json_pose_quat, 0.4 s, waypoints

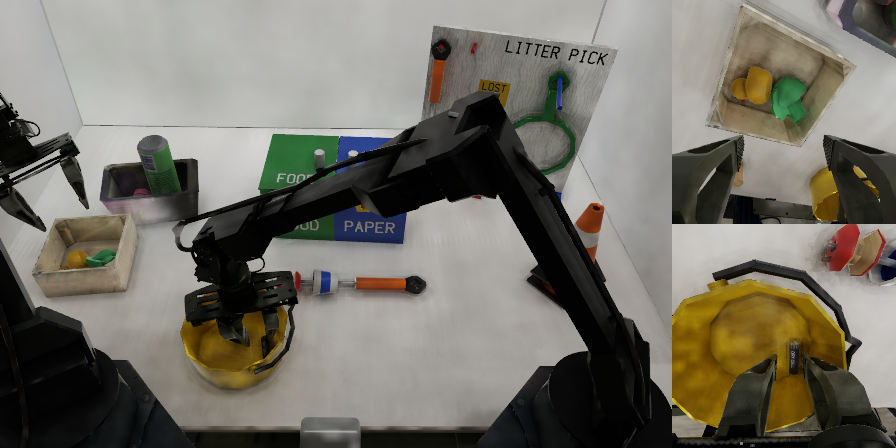R 179 118 35, 2 -12 -99, 19 -97 12, 27. L 342 437 136, -13 -29 -95, 53 -83 18, 65. Camera -257 -6 697, 72 1 -70, 1 -100 0
{"right": {"position": [0.179, 0.118, 0.035], "rotation": [0.061, 0.993, 0.098, 0.006], "gripper": 0.027}, "left": {"position": [0.342, 0.437, 0.136], "rotation": [0.123, 0.951, 0.264, -0.104], "gripper": 0.065}}

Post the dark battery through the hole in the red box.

{"right": {"position": [0.181, 0.109, 0.022], "rotation": [0.066, 0.993, 0.094, 0.004]}, "left": {"rotation": [0.123, 0.951, 0.263, -0.104], "gripper": 0.066}}
